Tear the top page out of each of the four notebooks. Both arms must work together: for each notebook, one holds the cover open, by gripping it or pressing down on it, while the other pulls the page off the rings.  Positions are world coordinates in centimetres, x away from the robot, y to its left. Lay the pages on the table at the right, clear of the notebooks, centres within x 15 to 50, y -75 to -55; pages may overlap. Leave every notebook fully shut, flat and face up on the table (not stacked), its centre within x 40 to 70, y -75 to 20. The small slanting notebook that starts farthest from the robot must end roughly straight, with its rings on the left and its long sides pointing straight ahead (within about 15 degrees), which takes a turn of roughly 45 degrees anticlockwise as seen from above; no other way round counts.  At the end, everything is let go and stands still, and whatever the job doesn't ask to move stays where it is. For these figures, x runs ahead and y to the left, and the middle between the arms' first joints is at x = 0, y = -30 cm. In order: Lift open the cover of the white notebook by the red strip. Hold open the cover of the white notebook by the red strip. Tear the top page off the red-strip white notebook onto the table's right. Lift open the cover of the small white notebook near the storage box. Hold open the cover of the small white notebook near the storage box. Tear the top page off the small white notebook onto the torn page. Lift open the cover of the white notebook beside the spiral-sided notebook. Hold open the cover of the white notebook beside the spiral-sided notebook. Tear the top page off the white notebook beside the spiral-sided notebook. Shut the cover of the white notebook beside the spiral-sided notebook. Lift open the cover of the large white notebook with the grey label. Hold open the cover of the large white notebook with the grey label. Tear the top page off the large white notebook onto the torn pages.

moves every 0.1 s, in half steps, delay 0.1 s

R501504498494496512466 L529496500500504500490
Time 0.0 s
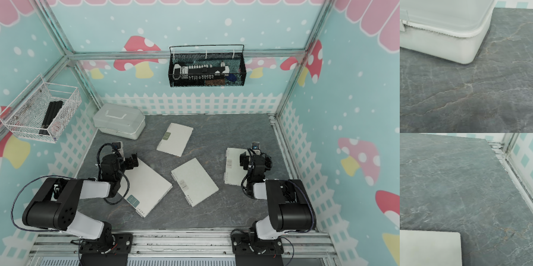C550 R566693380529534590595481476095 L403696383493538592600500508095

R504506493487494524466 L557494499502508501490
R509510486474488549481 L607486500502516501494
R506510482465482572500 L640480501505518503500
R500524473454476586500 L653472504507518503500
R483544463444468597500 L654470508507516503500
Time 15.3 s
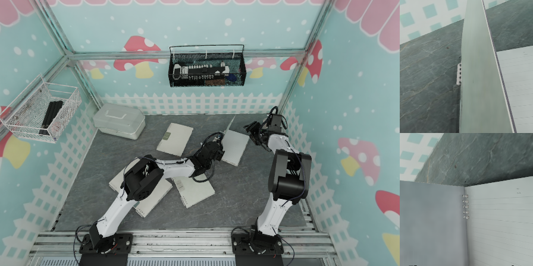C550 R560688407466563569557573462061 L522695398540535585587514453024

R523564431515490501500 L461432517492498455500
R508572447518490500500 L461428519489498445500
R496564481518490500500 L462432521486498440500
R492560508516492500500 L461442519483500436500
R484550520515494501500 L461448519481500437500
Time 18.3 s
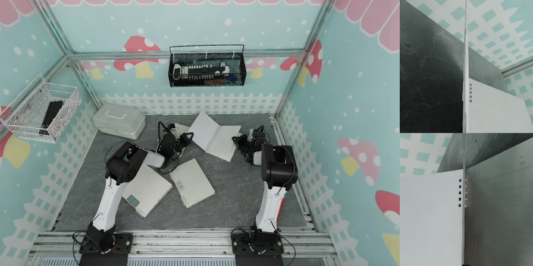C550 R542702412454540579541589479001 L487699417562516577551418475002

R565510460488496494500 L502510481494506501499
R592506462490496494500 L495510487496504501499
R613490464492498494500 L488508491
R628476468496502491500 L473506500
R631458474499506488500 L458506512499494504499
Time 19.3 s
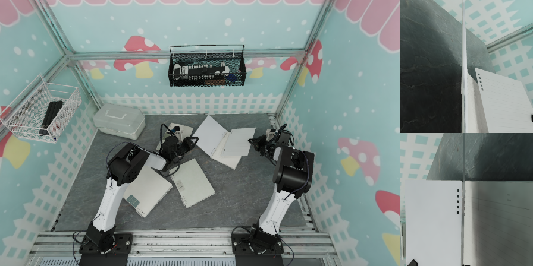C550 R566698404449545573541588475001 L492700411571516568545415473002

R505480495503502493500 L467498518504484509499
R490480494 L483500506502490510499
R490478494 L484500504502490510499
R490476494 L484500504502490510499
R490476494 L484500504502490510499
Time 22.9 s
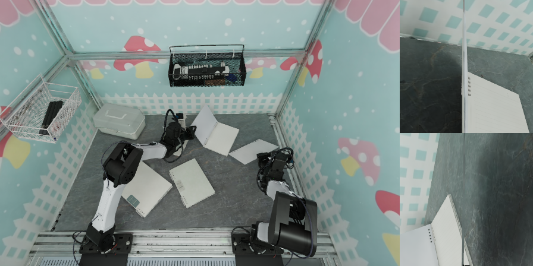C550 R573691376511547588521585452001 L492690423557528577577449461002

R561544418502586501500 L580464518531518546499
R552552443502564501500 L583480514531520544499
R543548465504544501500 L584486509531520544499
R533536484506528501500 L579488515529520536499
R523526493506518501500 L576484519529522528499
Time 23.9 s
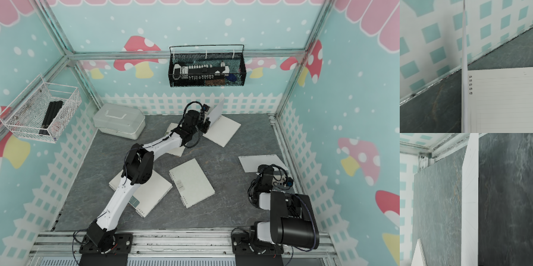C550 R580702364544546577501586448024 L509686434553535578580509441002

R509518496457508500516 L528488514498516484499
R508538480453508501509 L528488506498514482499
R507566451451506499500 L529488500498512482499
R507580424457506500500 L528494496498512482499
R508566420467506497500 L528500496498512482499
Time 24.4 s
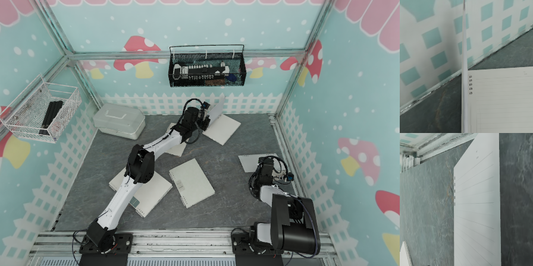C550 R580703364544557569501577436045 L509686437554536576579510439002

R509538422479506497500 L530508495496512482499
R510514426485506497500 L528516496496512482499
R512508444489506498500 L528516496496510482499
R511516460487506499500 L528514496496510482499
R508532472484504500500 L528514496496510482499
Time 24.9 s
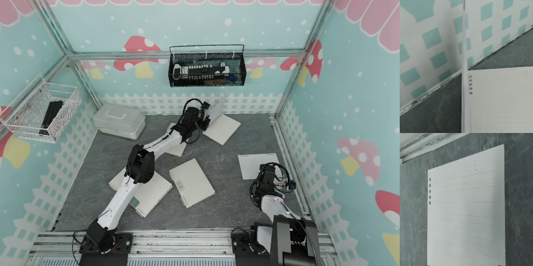C550 R580703355545560566501574433045 L509686438554535576579511439002

R504536474484504500500 L528514496494510483499
R505530478487504499500 L528514496494510483499
R506528480490504500500 L528514496494510483499
R508526480490504500500 L528514496494510483499
R506526482490504500500 L528514496494510483499
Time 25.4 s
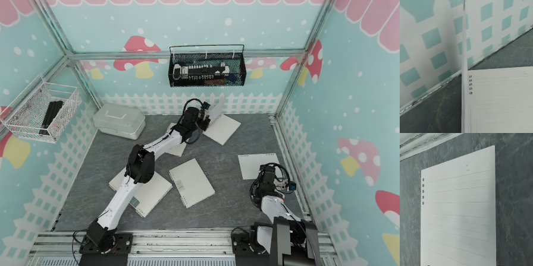C550 R580704354545562565501572431045 L509686438554535576579511439002

R506524482490504500500 L525512494494510483499
R506524482490504500500 L521508491495510487499
R507524484490504500500 L518506490493508489499
R507522484492504500500 L518506490496508491499
R507522484492504500500 L516506490496506493499
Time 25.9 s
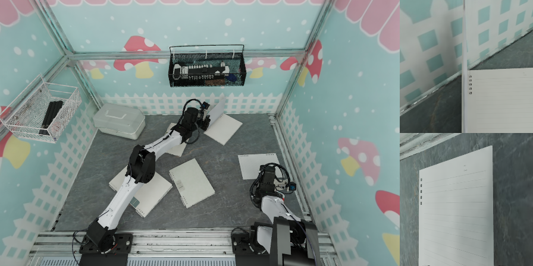C550 R580705353545562564501572430045 L510687439557533575578507438002

R507522484492504500500 L514506491496506493499
R507522484492504500500 L515508493497506495499
R507522484492504500500 L515506493497506495499
R505520487492504500500 L515506493497506495499
R504512491494502499500 L512508491497506495499
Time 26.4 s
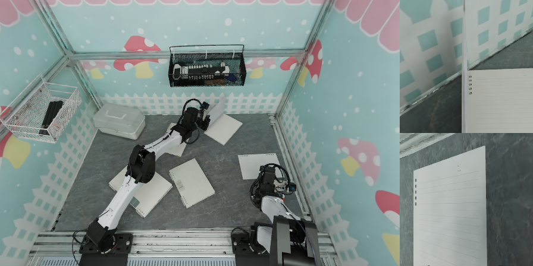C550 R581706352545563563500570429045 L510687439557533575578507438002

R503504495 L512508491497504495499
R503502497 L512508491497504495499
R503502497 L512508491497504495499
R503502497 L512508491497504495499
R503502497 L512508491497504495499
R503502497 L512508491497504495499
R503502497 L510508491497504495499
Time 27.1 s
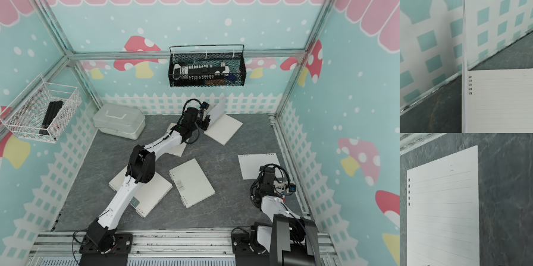C550 R581707352545564562500569428045 L510687439558533575578506438002

R503502497 L510508491
L508508492
L506508492
L506508492
L506508492
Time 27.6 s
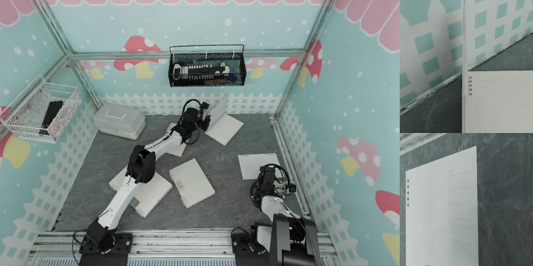C550 R581708351546565561500569428045 L511687439559531575578504437002

L505508495
L505508495497502503529
L506508492497502503529
L505506495499502502520
L501496498
L501488498
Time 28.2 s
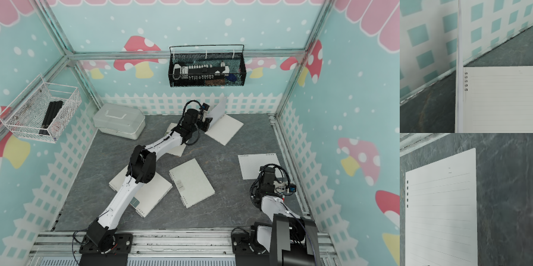C550 R581708351546565561500569427045 L511689438560533573577502436029

L500488498
L494482501503498503531
L489476505505498503531
L503462495505496497532
L514454482504492493516
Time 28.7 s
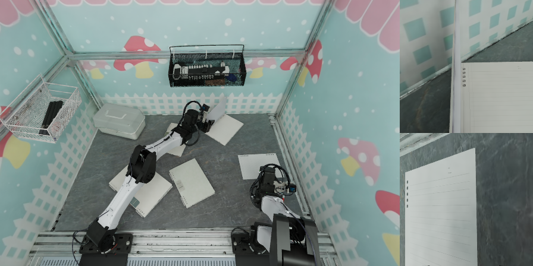C550 R581708351546565561500569427045 L511691437560534572576501435063

L536450467500492484509
L558436456499492478500
L565416454500492471500
L561408461499492467500
L550414468497490468500
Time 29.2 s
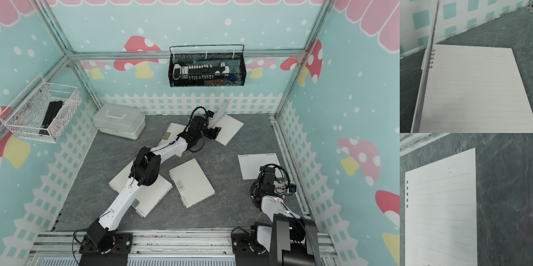C550 R581708351546565561500569427045 L521697428563537568576489436075

L541422474495488468500
L531396483500488475500
L526370488506488482500
L495372489512486491510
L466386487514482497510
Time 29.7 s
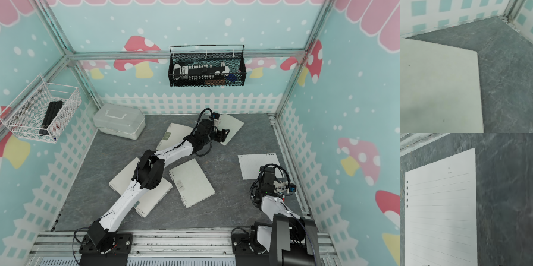C550 R581708351546565561500569427045 L531693421566535566575475438077

R477488507502492500515 L441412483513478501506
R453478517502482501515 L431404487518476500500
R410462535504466501509 L425390486524476497500
R381448554507456503500 L420380483528474496500
R363444573507452504500 L409378478530472497500
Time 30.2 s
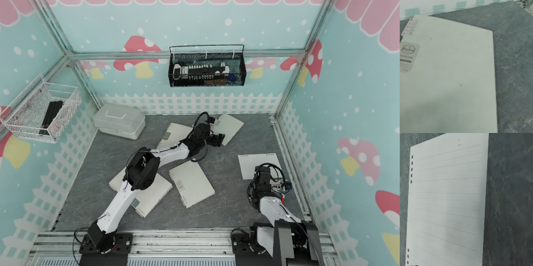C550 R572706353538565566509568427060 L520697414558543569581478446084

R362446577507454504500 L402378475531468499500
R362460579505454505500 L390386470531466501500
R361464581506454507500 L384392467531464503500
R358466588508452508500 L372400460530462507500
R348460597510448510500 L363404458531460509500
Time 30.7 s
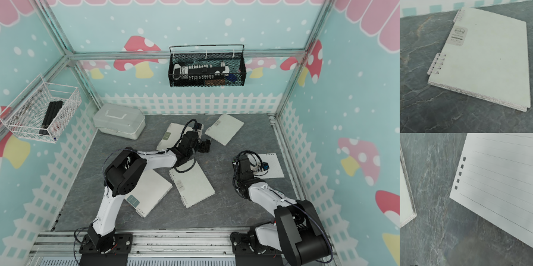C550 R543701369512566574534567434060 L498694402542543580590487459084

R343460602513446511500 L353408452531458511500
R341462604513444511500 L349412449531456511500
R341468604513444511500 L344418446530454514500
R339472603513442511500 L340422447530452514500
R339476603513442511500 L351428452528456514500
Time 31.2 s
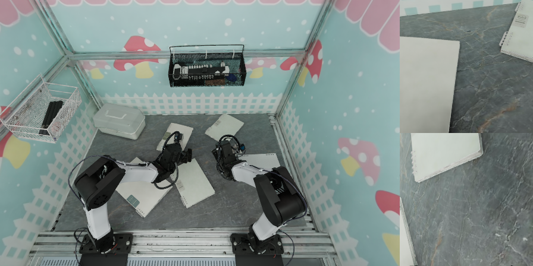C550 R519699386490566575549569446060 L473692389522541588597498476084

R337478601513442511500 L365432457525458513500
R344484598511444512500 L391436472523464509500
R347488595510444510500 L411440479520470508500
R365500582508450508500 L439444492518478506500
R376514570506454507500 L457448500515484505500
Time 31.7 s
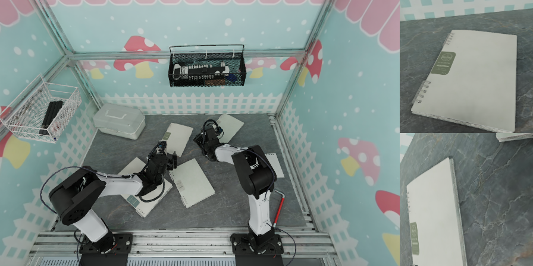C550 R491700410463561571560573468060 L453690379504536593600506493084

R410542535501466506500 L471450507515486503500
R437562510501476504500 L473452508513488503500
R460562495499484504500 L475454506513488503500
R467548497503488505500 L475456506511490504500
R475540491506490507500 L477456505511490504500
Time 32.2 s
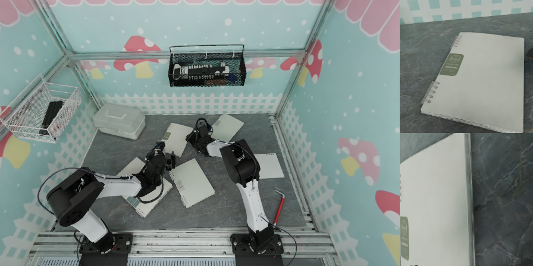C550 R482711415456563565564572473060 L453689380503534594600507494084

R482546484506492507500 L477456505511490504500
R489564472501492506500 L477456505511490502500
R494580464497492503500 L477456505511490502500
R492582465492492500500 L477456505511490502500
R494582464485492497500 L477456505511490502500
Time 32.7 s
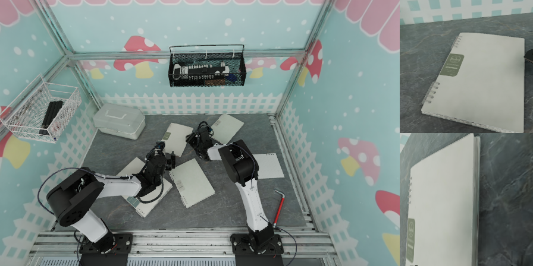C550 R482711416453553571560578482060 L453689380503534594600507494084

R494582464480492494500 L477456505511490502500
R495584462478492493500 L479462505509490502500
R497584460478492493500 L486476503507494503500
R497584460478492493500 L492492502
R497584460475492491500 L496498501
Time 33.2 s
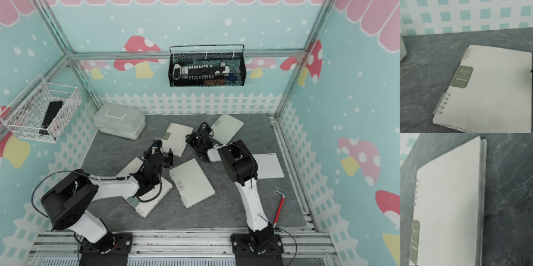C550 R481711416452550572559579484060 L450684380499530595600507498084

R497584460475492491500
R497584460475492491500
R497584460475492491500
R496560482475492491500
R495536505475494491500
R485536507475494491500
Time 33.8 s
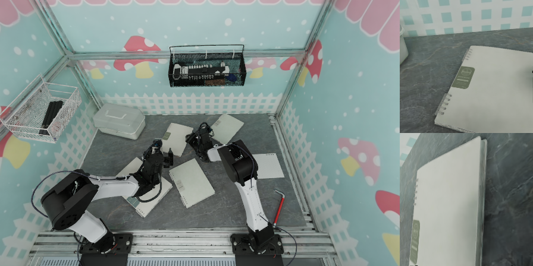C550 R481711417452551572559579484060 L450684380499530596600508499084

R476536501480494494500
R469534497485494497500
R460530497487494499500
R457526500487494499500
R452524499489494498500
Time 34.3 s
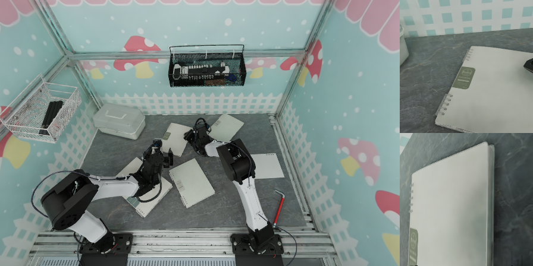C550 R478711421453556569561576480060 L450683380499529596600508499084

R450516497489496498500
R450508497490498500500
R454492498493498504500
R455478500496498509500
R457456502503498530500
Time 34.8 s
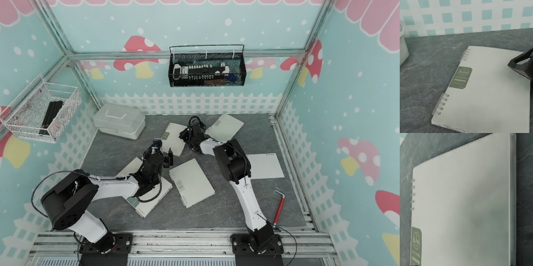C550 R472711422454559566563574478060 L450683380499529596600508499084

R458436506511498547500
R452412507519496563500
R447388510525494572500
R434374515527494574488
R429366521531494573488
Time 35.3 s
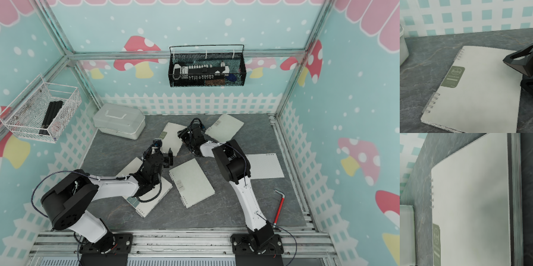C550 R468708422445547569546586478058 L450683380499529596600508499084

R419398523523492548485
R413438522514492524491
R415474515503490497483
R431502504496492481488
R464526494488494466465
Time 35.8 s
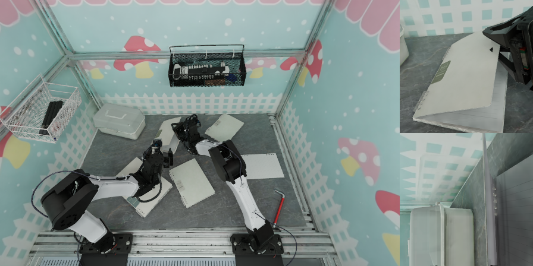C550 R457695427437530572530595488032 L450683380499529596600508499084

R492546492484496458471
R510552490484496458489
R515540486486496464500
R510526490491496478500
R502516491493498487500
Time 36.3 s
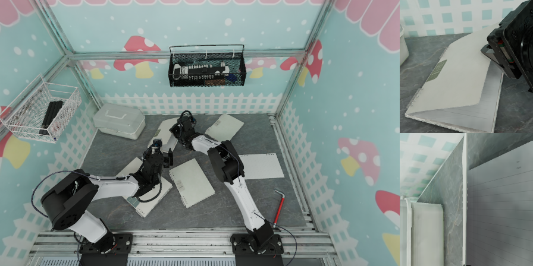C550 R456699426444547568550585483002 L450683380499529596600508499084

R500518490492500492499
R500518490492500494499
R500518490492500494499
R500518490490500494499
R500518490490500494499
R500518490490500494499
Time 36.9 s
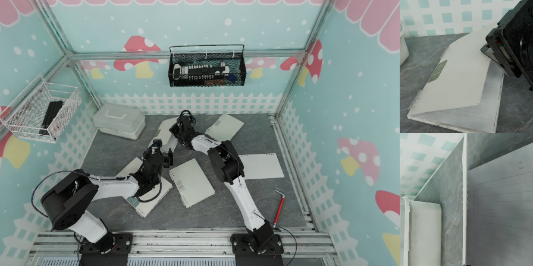C550 R456699426444547568552584484002 L450683380499529596600508499084

R500518490491500496499
R500518490491500496499
R502520489493500496499
R502520489493500496499
R502520489493500496499
R502520491491502496499
R502520491491502496499
R502518491493502496499
R504518493493502496499
R504518493493502496499
R504518493493502496499
R504520493493502496499
R504518493493502496499
R504518493493502496499
R504518493493502496499
R504520493493502496499
R504518493493502496499
R522508491495494495499
R540496489497488495499
R574498475497472495499
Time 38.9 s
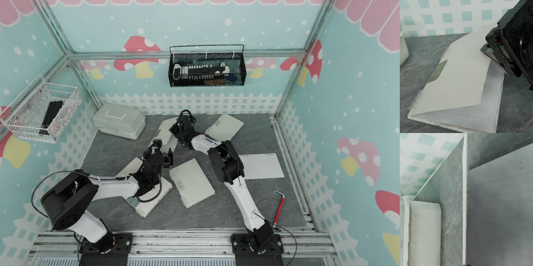C550 R457699426444548568553583484002 L450683380499529596600508499084

R607498467497458497499
R614500468498456499499
R601500466500456500499
R568502464498462500499
R542502461498468500499
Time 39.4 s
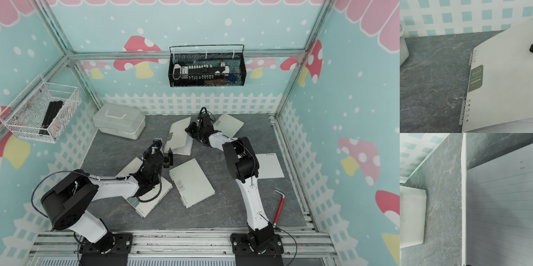C550 R477699424435550557556582492002 L450683380499529596600508499084

R517500465498476500499
R502500471498482500499
R476502477499486502529
R457504483499488504529
R435476486501490506540
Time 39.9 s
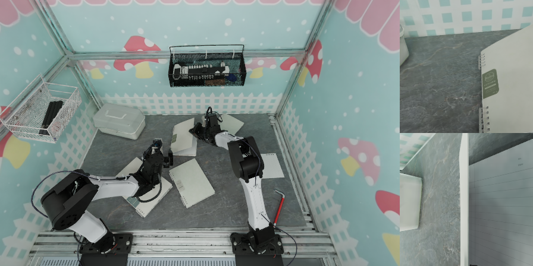C550 R482700420432553551558581493029 L450683380499529596600508499084

R415444495506490507531
R396408512507492503533 L521500501
R391382527508492498518 L541500501
R413406530505494495510 L560500503
R439448520500496490500 L573504504
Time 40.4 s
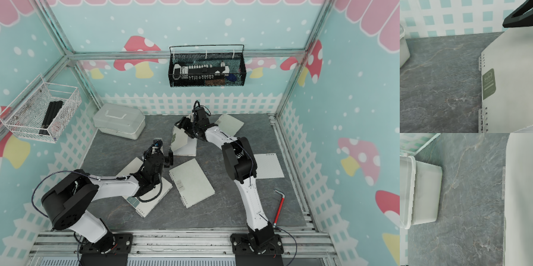C550 R465688421430552548559581499072 L451682381498528596600508499084

R463494510494498485500 L572512502
R469514509492498483500 L566514501497496503500
R471508509495498489500 L546522530497496503500
R469490507501496494500 L524530558
R471484500504494499500 L508540580
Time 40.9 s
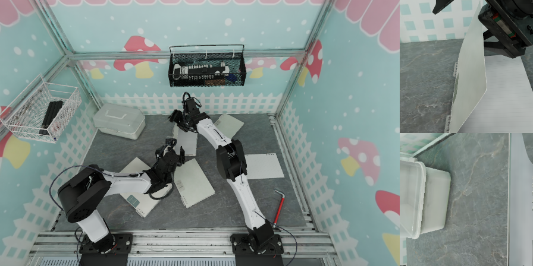C550 R459684425436561547567574495074 L464683384499528596600508499084

R476484501505494503500 L502540590
R484488502505494505500 L512528579498504500471
R485486507508494506500 L523520563500508498471
R483482508510494508500 L527512537500510498483
R482482510510494508500 L525512521500510500500
